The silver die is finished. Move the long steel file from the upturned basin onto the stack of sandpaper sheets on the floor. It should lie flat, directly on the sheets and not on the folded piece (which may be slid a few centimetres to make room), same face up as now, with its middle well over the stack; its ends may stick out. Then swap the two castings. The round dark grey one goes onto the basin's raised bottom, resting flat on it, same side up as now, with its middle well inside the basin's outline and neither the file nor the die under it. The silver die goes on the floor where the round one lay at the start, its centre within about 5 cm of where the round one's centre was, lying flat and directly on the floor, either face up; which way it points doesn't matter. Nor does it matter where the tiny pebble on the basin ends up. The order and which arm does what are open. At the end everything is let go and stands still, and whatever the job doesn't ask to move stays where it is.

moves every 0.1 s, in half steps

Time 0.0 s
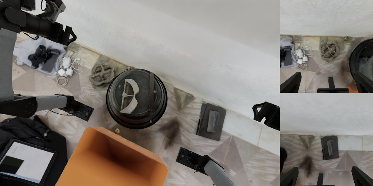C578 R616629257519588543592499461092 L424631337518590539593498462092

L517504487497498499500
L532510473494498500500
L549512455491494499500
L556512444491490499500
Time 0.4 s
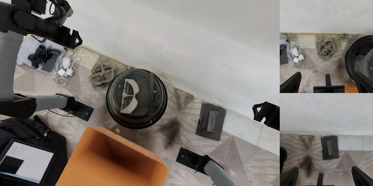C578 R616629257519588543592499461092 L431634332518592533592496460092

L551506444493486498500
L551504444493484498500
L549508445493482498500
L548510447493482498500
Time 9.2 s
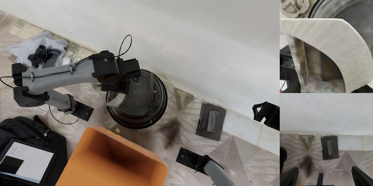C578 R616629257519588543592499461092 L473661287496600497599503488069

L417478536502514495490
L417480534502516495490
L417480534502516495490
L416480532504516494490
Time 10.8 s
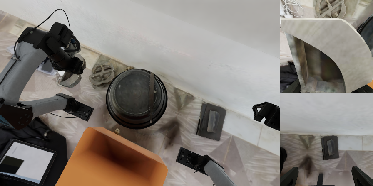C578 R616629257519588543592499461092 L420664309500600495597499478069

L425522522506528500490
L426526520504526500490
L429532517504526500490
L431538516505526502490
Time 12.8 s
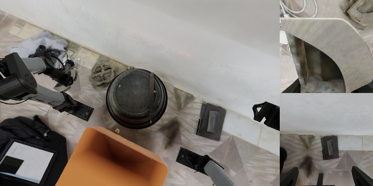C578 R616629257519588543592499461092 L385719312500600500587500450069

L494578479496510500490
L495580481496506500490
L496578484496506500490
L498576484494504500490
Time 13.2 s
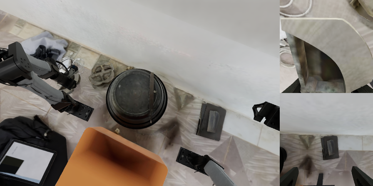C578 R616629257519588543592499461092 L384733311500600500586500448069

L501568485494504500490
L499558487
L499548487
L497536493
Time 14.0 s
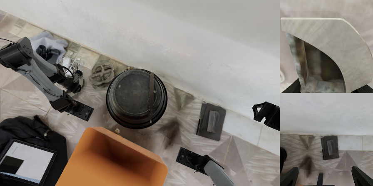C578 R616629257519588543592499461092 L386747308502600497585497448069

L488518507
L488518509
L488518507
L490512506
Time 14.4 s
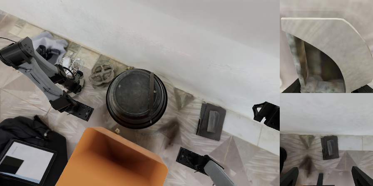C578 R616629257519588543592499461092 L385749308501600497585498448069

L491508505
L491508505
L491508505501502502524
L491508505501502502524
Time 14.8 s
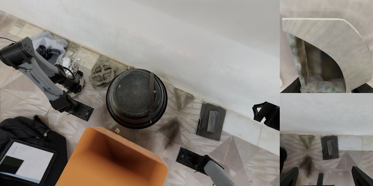C578 R616629257519588543592499461092 L385750308501600498585498448081

L491508505501502502520
L491506504
L491506505
L491504505
L493504503
L493504503
L493504503
L493504503
L493504503
L493504503
L494504502
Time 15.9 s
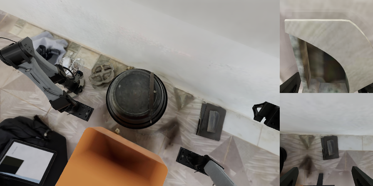C578 R616629257519588543592499461092 L385750309501600498585498447091

L494502502
L496502501
L496502501
L496502501
L496502501
L496502501
L496502501
L496502501
L496502501
L496502501
R471506507498496501500 L496482501
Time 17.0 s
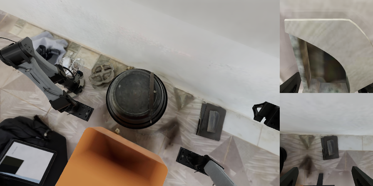C578 R616629257519589542592499461092 L385750309501600498585498447091

R443514513494494502500 L496462501
R437514514495496504500 L495454504
R433510511497500503493 L494438513506502504500
R430510508494500502493 L500432504505504502500
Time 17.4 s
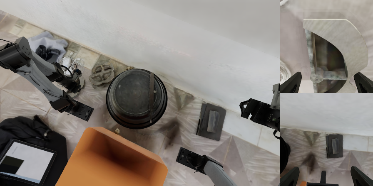C578 R607632261514590541595500467089 L384745309501600497585498447091

R424512510494500502500 L504428500504506500500
R424514510494502502500 L517424504507514497500
R424514510495504504500 L530422506509522495500
R427514511493504505500 L540424510510526492500
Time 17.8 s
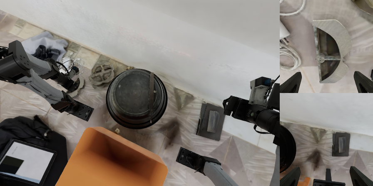C578 R591634264509592538597501475086 L384732310501600498582498443091

R428518513493504503492 L556442517511526489489
R427522517491502504492 L569460523511526489489
R428524519491502504500 L575472523508524488494
R428522519491502504500 L580478519506520489491
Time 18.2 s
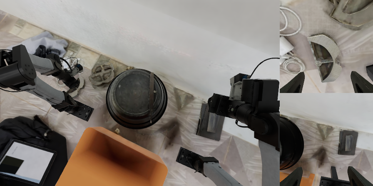C578 R577638267505594534598502479078 L392726314503600501572499430079

R426520520493502503500 L580482519506514489492
R426516520494502502500 L578484519508510488500
R425510522495502504492 L578484519506510487491
R425506527497502503492 L578484519506510487491
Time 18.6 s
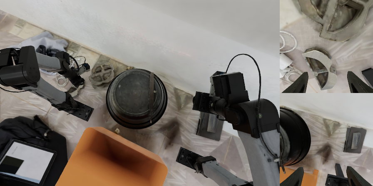C578 R564643269503596527599502483073 L403725317506600502564498423067

R423502529500502504500 L576484524508510488500
R421502528500500504500 L575482529508508488492
R419502529500500504500 L576480531508508488492
R419502529500498504500 L577480533508508488500
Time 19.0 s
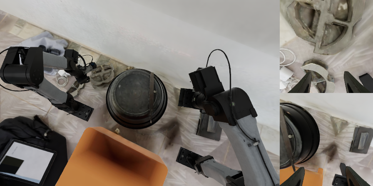C578 R551646272500597523599503487071 L413724320509600504556498417057

R419504529498498505492 L578482530506510487492
R416504528498498505492 L578486526504510488492
R416504526497498508500 L577488522504510488500
R412510523495496508500 L576490520502512489491
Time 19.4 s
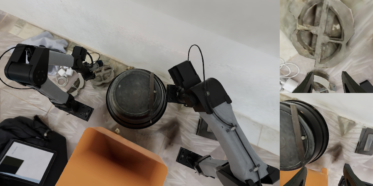C578 R540649276499598520600503491063 L422723325511599506550500413050

R412514523495496508500 L577490522502512489491
R412516521495496508500 L578490524502512489500
R439508513497498508500 L556492513500506489500
R449512511497498508495 L547498512500506489500
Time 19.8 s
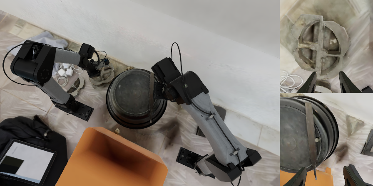C578 R528653279497599516600504494062 L431723329514599507543500410041

R453512512497498510495 L544504513500508489500
R449518513497496510500 L547506516500510489500
R455514511499496509500 L540502510500508489500
R459512511501498508500 L533502509501508491500
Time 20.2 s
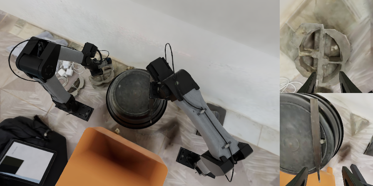C578 R523657280496599513600505496059 L435725332516598507540500409041

R465508509501498508500 L530502506501508491500
R468510510501498508500 L528502506501508491500
R471512509500498506500 L527502504501508491500
R472514506 L527502504502510493500
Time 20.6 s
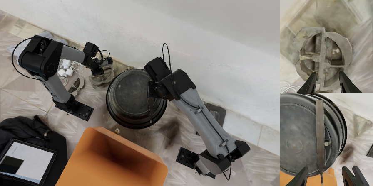C578 R521658281494599514600507497059 L436726333517598507539500408041

R474516504 L527502504500510494500
R474520504497498503500 L527500504500510494500
R479520502 L525498503500508494500
R481516501 L523496498500506494500
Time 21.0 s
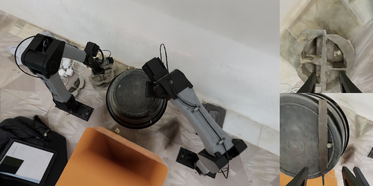C578 R519660282493599513600507498059 L437727335517598507537500407041

R483508500 L522494496499506492500
R484506502 L522494496499506492500
R484506502 L522494496500506494500
R484506502 L520494497500506494500
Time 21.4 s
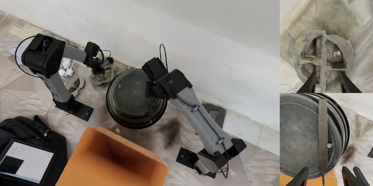C578 R519660282493599513600507498059 L437727335518598507537500407041

R484506502 L520494497500504494500
R485506501 L520494497500504494500
R487504501 L520494497500504494500
R492500501 L520494497500504494500
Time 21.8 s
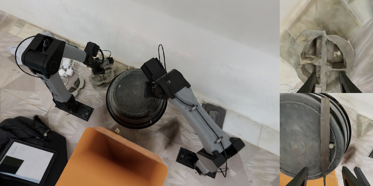C578 R518661282493599512600508498059 L438727335518598507537500407041

R494498502 L520494497500504494500
R494498502 L516494498500504494500
R494498502 L511494500
R494498502 L507494502
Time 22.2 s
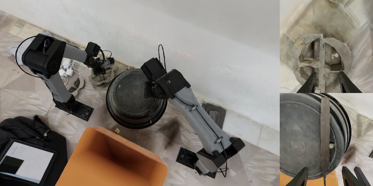C578 R518661282492599512600508498059 L439727334520598506535499406041

R494498502 L504496500
R494498502 L503496501
R494496502 L503496501
R497496503 L503496501
R497496503 L503496501
R497496503 L503496501
R499496503 L503496501
R499496503 L503496501
R499496503 L501496502
R499496503
R499496503
R497502499497500499500 L506512515
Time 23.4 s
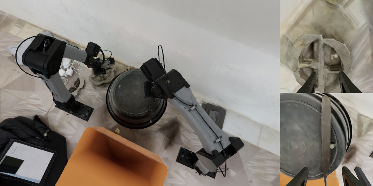C578 R517662282492599512600508498059 L440727334521598506535498406041

R496510495492500495500 L510530526
R491528488482498488500 L511550528
R490542480473498480500 L505562513
R492548484480500486500 L500562500494500502500
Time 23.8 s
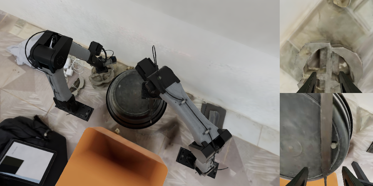C578 R516668280500600501600500498059 L442734340522597508535500406041

R493550494492500495500 L499556496
R503540492 L497550493
R510544488497500497500 L496544491
R511522485 L496532491
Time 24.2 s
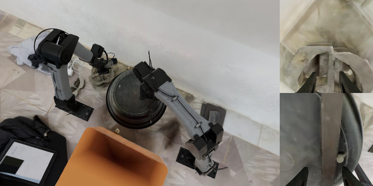C578 R515676280501600498600499498059 L442740340522597508535500406041

R513514484497500497500 L496528491
R514522482494500496500 L497526493
R516530481493500494500 L496526491
R517534478491500493500 L496526489
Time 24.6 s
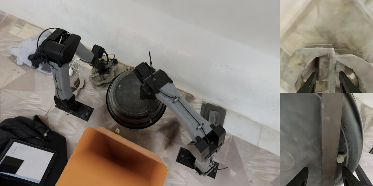C578 R515676280500600500600500498059 L442743340522597508535500406041

R517534478490500491500 L496520489
R514530482491500493490 L496516489496500501487
R512526487492500495490 L496512491496500501487
R511526485492500495495 L496512489496500501494
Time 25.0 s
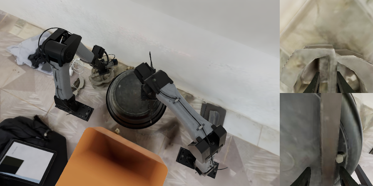C578 R515676280500600501600500498050 L442744341522597509535500406029

R508520488492500497490 L496512489496500501490
R505516492494500496490 L496512489496500501490
R505516492494500496495 L496512489494500502495
R506516493495500498460 L492512490497498503481
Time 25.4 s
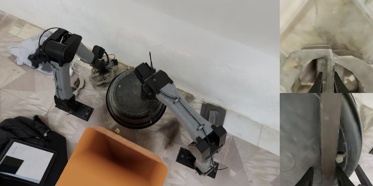C578 R515676280500600501600500498032 L443744340523597508534499406016

R504516494495500498460 L493510492497498503481
R505516492494500496477 L492508495497498503488
R505516492494500496477 L492508495497498503488
R504516494495500498477 L492508495498498505488
R506516493495500498490 L492508495
R505516492494500496490 L492508495
R505516492494500496490 L492508495
R506516493494500496490 L492508495
R506516493495500498490 L492508495
R504516494495500498490 L492508495
R505516492494500496490 L492508495
R505516492494500496490 L492508495
R506516493494500496490 L492508495
R506516493495500498490 L492508495
R504516494495500498490 L492508495
R505516492494500496490 L492508495
R506516493494500496490 L492508495
R506494493494500496490 L495498504501498502490
R504472494495500498490 L499488513504498500490
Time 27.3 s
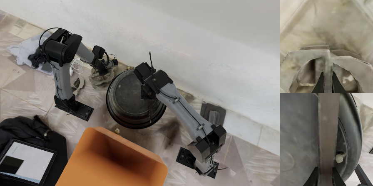C578 R515676280501600500600499498024 L443744340523597507534499406013

R507438495503500503490 L499460515507498502490
R511406496512500510490 L499434515509498501490
R532408494515502511490 L499404513511498500490
R552408491515504511490 L500382517514498497490
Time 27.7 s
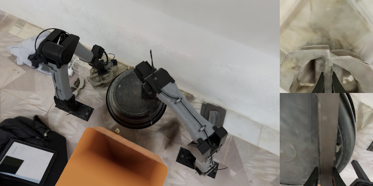C578 R516672278501600499600499498024 L442741337521598504534496406013

R553420486512502508490 L504394526518498495490
R561446485508502503490 L503396525518498495490
R563470480 L498398511512498498490
R568480476502500499490 L494388502510498498490
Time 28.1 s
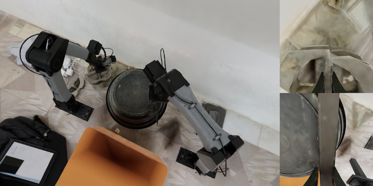C578 R524666276499600500600501495024 L441726337521598504534497406013

R554472484 L499406513514498497490
R549468488508500505490 L502402521518498495490
R552472484508500505490 L499396515514498497490
R561476481508500503490 L498382511512498498490
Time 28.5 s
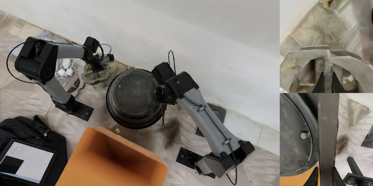C578 R531666274499600499600501493024 L440716333520598501534494406013

R550476485507500502490 L506396532519498495490
R548478486508500503490 L510388548525498493490
R552482484507500502490 L509378546523498493490
R562486478505500502490 L507366534519498495490
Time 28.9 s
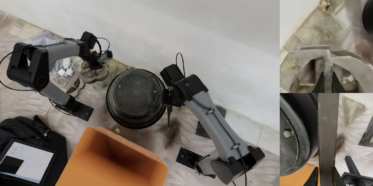C578 R538667272499600499600500491024 L440705333520598501534494406013

R548482486507500502490 L505392536521498494490
R546484485508498503490 L509390539523498493490
R549488483508498503490 L506384532519498495490
R558492478505498502490 L504366528518498495490
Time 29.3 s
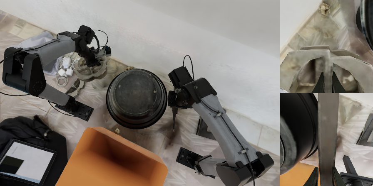C578 R545668270499600499599501489024 L440694333519598499534492406013

R546488485507498502490 L507386534523498493490
R544490485507498502490 L515384533525498493490
R547496484507498502490 L515380518519498495490
R556500478506500500490 L519368510518498495490
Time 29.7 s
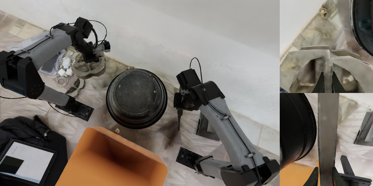C578 R551670268499600499599501488024 L441683333519598498533492406013

R543492483507500502490 L515386518523496493490
R543494483507498502490 L525388514525494493490
R547500484507498502490 L530386499519494495490
R556506478 L535378486516494496490
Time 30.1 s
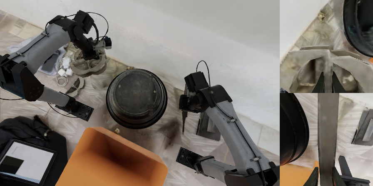C578 R558673266499600499599501486024 L445673331518598498531493405013

R563514476504500500490 L547382484519492493490
R569520473 L555390481521490492490
R573524472504500500490 L556400472517490494490
R572530470 L557410463517488494490
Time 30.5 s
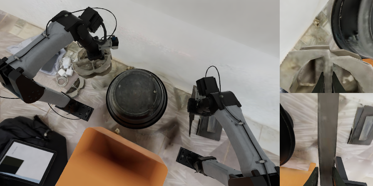C578 R569679263499600499598501482024 L455663326518598499529494405013

R568534472504498499490 L559420464516486492490
R566534470 L557426463516486492490
R565536473504498499490 L558432461514486492490
R566538472 L560442460514484492490
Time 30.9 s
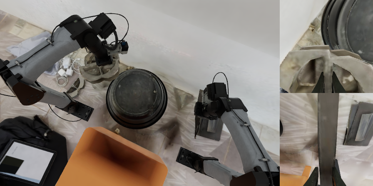C578 R579687260498600498598501479024 L467658318518598501528496404013

R565540473504498499490 L560450462514484492490
R562542472 L560458462510484492490
R560546473501496497490 L561462464510484492490
R558550471 L562464467510484492490
